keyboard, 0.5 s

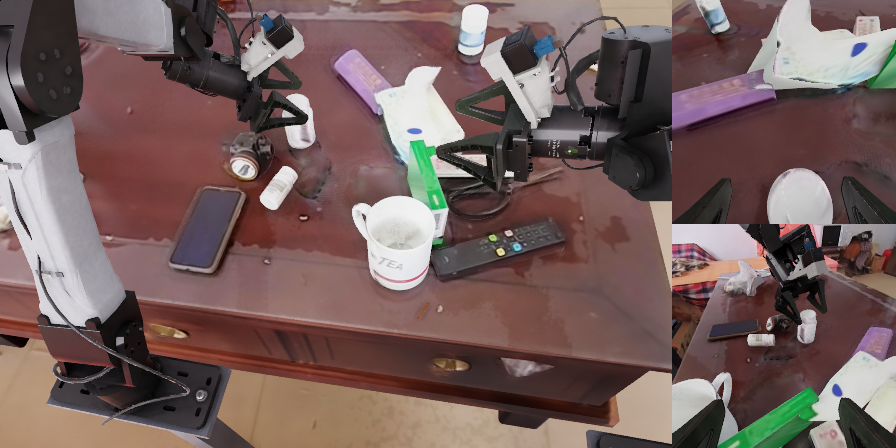R 107 401 414, -89 24 39, 41 3 91, 83. L -104 478 579, 81 57 14, 15 3 -99, 79. Camera 554, -7 81 58, 100 9 0

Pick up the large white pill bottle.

R> w1 L> a5 r6 s3 x1
